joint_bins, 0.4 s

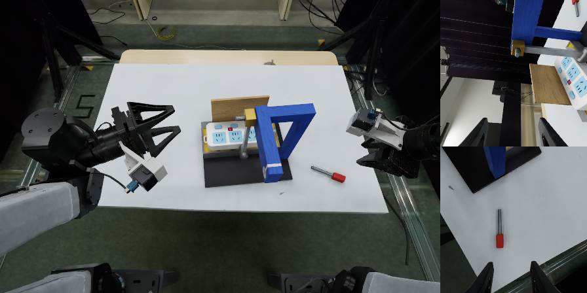R joints -29 89 65 -62 -23 -94, 278 -308 127, 25 31 -92, 90 -43 10, 42. L joints 6 80 21 58 70 85, 301 104 208, 45 -89 -1, -10 -4 -99, 57. Camera 58 1 574, 46 2 -89, 2 -100 -1

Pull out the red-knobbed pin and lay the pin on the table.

128 128 128 128 128 128 113 128 128 128 128 128 128 157
